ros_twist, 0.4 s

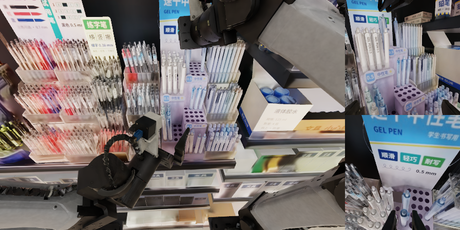R 367 -73 402, 89 14 -43, 18 -98 4, 21. L 189 -12 249, 83 -52 20, -52 -85 -2, 93. Camera -84 -1 544, 72 -5 -69, -4 -100 2

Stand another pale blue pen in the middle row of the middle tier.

right_twist: {linear: {x: 0.015, y: 0.002, z: -0.017}, angular: {x: 0.00, y: 0.00, z: 0.00}}
right_gripper: {position: 0.022}
left_twist: {linear: {x: 0.000, y: 0.000, z: 0.000}, angular: {x: 0.00, y: 0.00, z: 0.00}}
left_gripper: {position: 0.093}
